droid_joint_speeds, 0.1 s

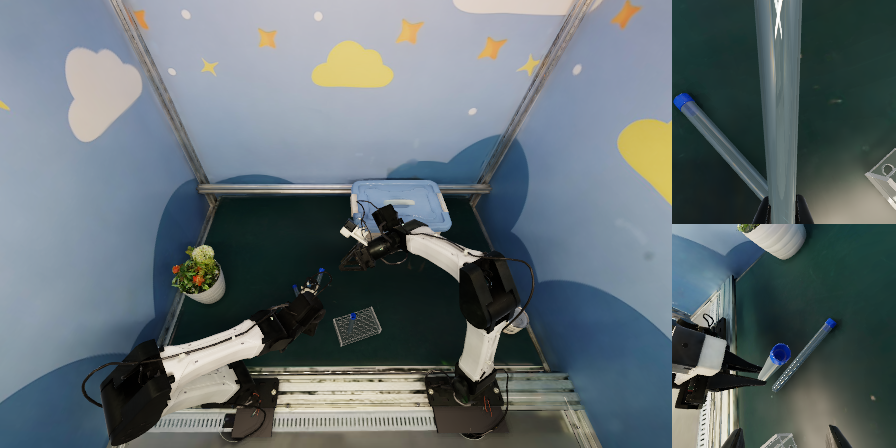R joints 28 110 83 -38 -58 -16, 311 18 169, -19 86 -47, 76 -17 -63, 43. L joints -52 64 29 -21 -19 -25, 205 127 73, 57 -21 -79, -36 -93 -1, 13. Camera -119 50 884, 64 -1 -77, -1 -100 0

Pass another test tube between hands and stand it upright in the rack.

[-0.01, -0.05, -0.09, 0.07, 0.00, 0.06, 0.55, 0.01, -0.02, -0.02, 0.02, 0.02, 0.02, 1.00]
